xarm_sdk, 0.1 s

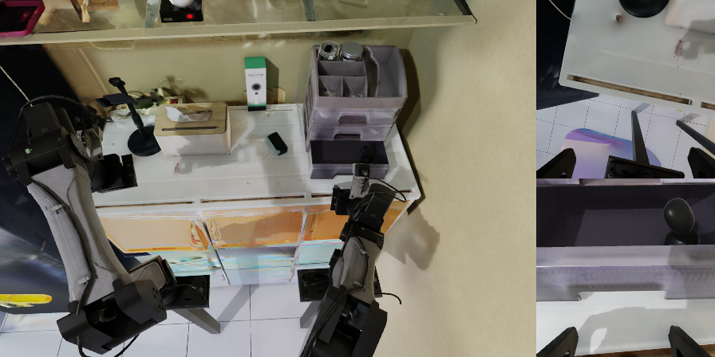R 244 -281 15, 86 -6 -50, -7 -100 -1, 76. L 186 297 202, 40 8 -91, 21 -98 0, 92. Camera -178 -23 779, 52 -3 -85, -6 -100 0
right.set_servo_cartesian([244.3, -281.3, 14.8, -178.7, -60.0, -5.3])
right.set_gripper_position(702)
left.set_servo_cartesian([186.4, 296.6, 202.0, 179.9, -23.9, 12.3])
left.set_gripper_position(846)

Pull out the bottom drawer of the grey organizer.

right.set_servo_cartesian([255.6, -280.4, 22.3, -180.0, -62.5, -3.2])
right.set_gripper_position(590)
left.set_servo_cartesian([186.5, 296.6, 202.3, 179.9, -23.9, 12.3])
left.set_gripper_position(850)
